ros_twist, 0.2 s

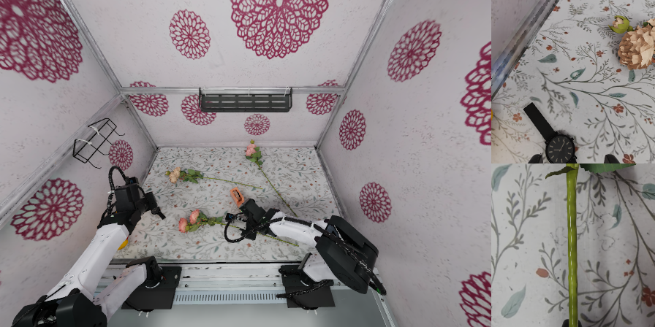R 178 -44 37, 12 47 -88, 97 -24 0, 3. L 286 387 140, 67 30 -68, 40 -92 0, 43. Camera -62 -60 797, 64 0 -77, -1 -100 0

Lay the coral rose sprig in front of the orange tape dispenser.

right_twist: {linear: {x: -0.013, y: 0.002, z: -0.029}, angular: {x: -0.01, y: 0.02, z: 0.05}}
right_gripper: {position: 0.000}
left_twist: {linear: {x: 0.000, y: 0.000, z: 0.000}, angular: {x: 0.00, y: 0.00, z: 0.00}}
left_gripper: {position: 0.044}
